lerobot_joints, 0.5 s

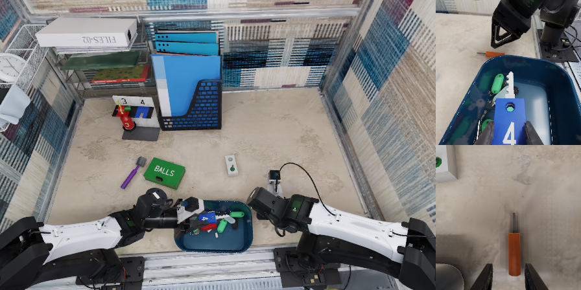R joints 57 50 26 -45 28 56, 166 -202 66, 56 -1 -83, -7 -100 -4, 35. L joints -54 65 13 24 28 13, 114 10 98, 7 -91 -40, -100 -9 4, 30. Camera -148 -19 889, 56 -3 -83, -6 -100 0
{"right_j1.pos": 56.7, "right_j2.pos": 49.9, "right_j3.pos": 26.5, "right_j4.pos": -45.2, "right_j5.pos": 28.4, "right_j6.pos": 56.1, "right_grip.pos": 37, "left_j1.pos": -54.0, "left_j2.pos": 65.3, "left_j3.pos": 13.5, "left_j4.pos": 24.0, "left_j5.pos": 27.9, "left_j6.pos": 13.2, "left_grip.pos": 32}

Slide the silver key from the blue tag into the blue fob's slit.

{"right_j1.pos": 26.0, "right_j2.pos": 46.2, "right_j3.pos": 38.8, "right_j4.pos": -66.1, "right_j5.pos": -19.1, "right_j6.pos": 30.8, "right_grip.pos": 38, "left_j1.pos": -46.3, "left_j2.pos": 84.4, "left_j3.pos": 12.2, "left_j4.pos": 56.1, "left_j5.pos": 55.3, "left_j6.pos": 15.1, "left_grip.pos": 0}
